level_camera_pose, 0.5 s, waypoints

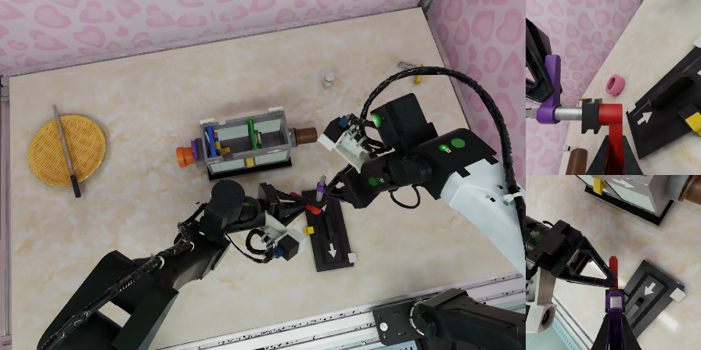R 133 619 149, -57 82 -4, 66 48 58, 10. L 84 686 134, 94 26 23, -7 80 -60, 11. Camera 767, 0 96 28, 100 0 0
R533655287443582496566548558010 L521671284594526523493580440011

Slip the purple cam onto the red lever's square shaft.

R534655287444583497566547558022 L521671284594525523494580441000
